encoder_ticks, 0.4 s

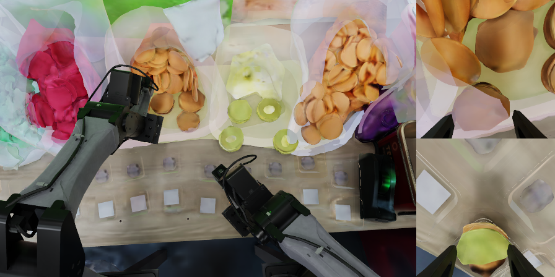R joints 38 75 40 -45 1 -1, 177 -87 36, 13 10 -99, 63 -78 0, 60. L joints -11 108 72 -39 2 4, 390 151 34, 25 -8 -97, -27 -96 1, 69. Camera 149 -6 761, 27 -1 -96, -5 -100 -1
2477,2902,2507,1532,2055,2036,60,1919,3274,2872,1604,2071,2092,69

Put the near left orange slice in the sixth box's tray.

2464,2903,2571,1464,2060,2049,60,1919,3295,2867,1643,2071,2092,70
